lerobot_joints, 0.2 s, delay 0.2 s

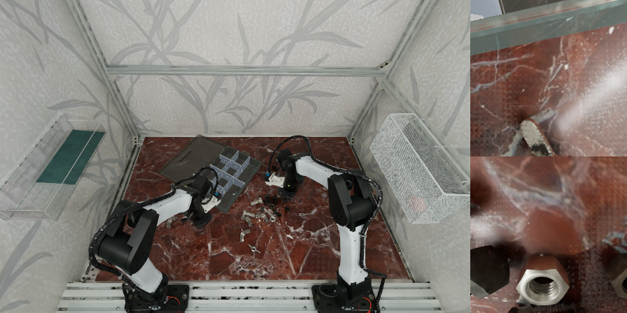R joints 20 122 89 -57 0 -36, 371 -168 16, -1 -1 -100, 83 -55 0, 34. L joints -24 93 50 -38 3 20, 260 184 21, 10 -10 -99, -68 -73 1, 23. Camera -117 51 886, 63 0 -77, 0 -100 0
{"right_j1.pos": 20.2, "right_j2.pos": 122.4, "right_j3.pos": 88.8, "right_j4.pos": -57.0, "right_j5.pos": 0.5, "right_j6.pos": -36.1, "right_grip.pos": 37, "left_j1.pos": -23.7, "left_j2.pos": 93.4, "left_j3.pos": 50.0, "left_j4.pos": -38.4, "left_j5.pos": 3.1, "left_j6.pos": 20.1, "left_grip.pos": 25}

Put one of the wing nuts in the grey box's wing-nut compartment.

{"right_j1.pos": 25.0, "right_j2.pos": 124.5, "right_j3.pos": 115.1, "right_j4.pos": -71.5, "right_j5.pos": -1.0, "right_j6.pos": -30.8, "right_grip.pos": 25, "left_j1.pos": -18.8, "left_j2.pos": 94.4, "left_j3.pos": 74.3, "left_j4.pos": -60.5, "left_j5.pos": 12.3, "left_j6.pos": 4.5, "left_grip.pos": 0}
